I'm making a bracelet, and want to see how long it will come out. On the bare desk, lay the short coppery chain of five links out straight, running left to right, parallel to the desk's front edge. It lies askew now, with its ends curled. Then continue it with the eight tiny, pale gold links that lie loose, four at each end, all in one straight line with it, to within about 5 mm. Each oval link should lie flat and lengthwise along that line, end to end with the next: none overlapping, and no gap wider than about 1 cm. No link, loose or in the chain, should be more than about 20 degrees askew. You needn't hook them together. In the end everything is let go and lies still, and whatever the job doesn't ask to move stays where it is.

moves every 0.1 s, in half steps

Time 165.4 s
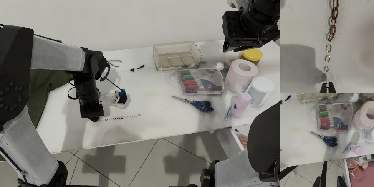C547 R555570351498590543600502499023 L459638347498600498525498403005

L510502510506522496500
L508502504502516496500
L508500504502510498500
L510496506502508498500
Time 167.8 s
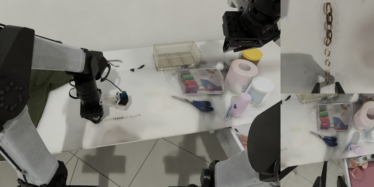C547 R555570351498590543600502499023 L460639347500600499517499401023

L498474500500496502500
L498450502500492500500
L484410505500472500500
L468386502500452502500
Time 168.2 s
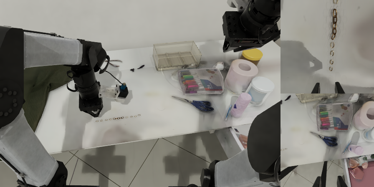C547 R555570351498590543600502499023 L460629350501600502522502402023

L436384501494436502500
L408394498490430502500
L388410497486428501500
L382418494486430501500
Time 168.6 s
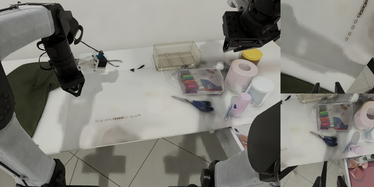C547 R555570351498590543600502499023 L445609354500600506554505416023

L406442494486438499500
L430468493484446499500
L467500488482464499500
L486512489484478499500
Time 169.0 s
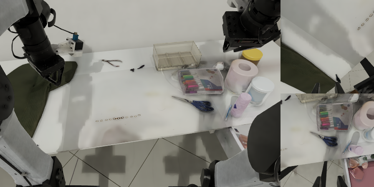C547 R555570351498590543600502499023 L435601355499600504572503431023

L494516492488488499500
L494514498490492500500
L494514502492494500500
L494514504494494500500
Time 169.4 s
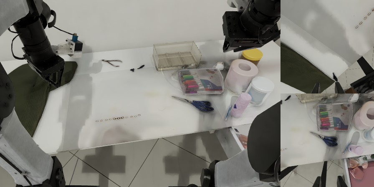C547 R555570351498590543600502499023 L434601354500600501574501433023

L494514502496494500500
L496508502
L498504502
L498504502
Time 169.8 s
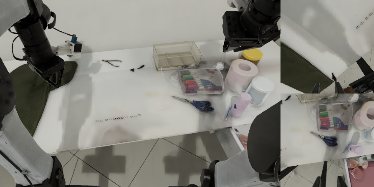C547 R555570351498590543600502499023 L434602354500600499576500435023

L498504502
hold
hold
hold
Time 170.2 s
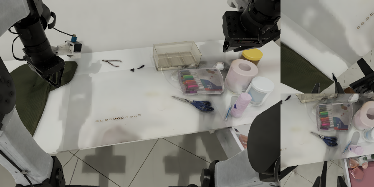C547 R555570351498590543600502499023 L434602354500600500576500435023

hold
hold
hold
hold
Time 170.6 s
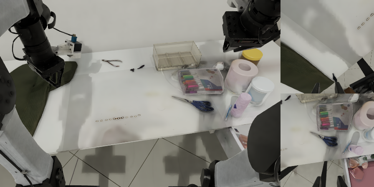C547 R555570351498590543600502499023 L434602354500600500576500435023

hold
hold
hold
hold
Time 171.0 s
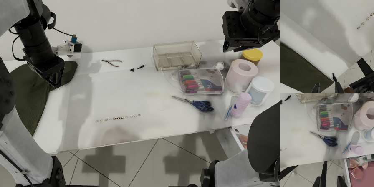C547 R555570351498590543600502499023 L434603354500600500576500435023

hold
hold
hold
hold
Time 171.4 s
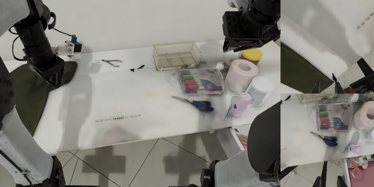C547 R555570351498590543600502499023 L434603354500600500576500435023

done
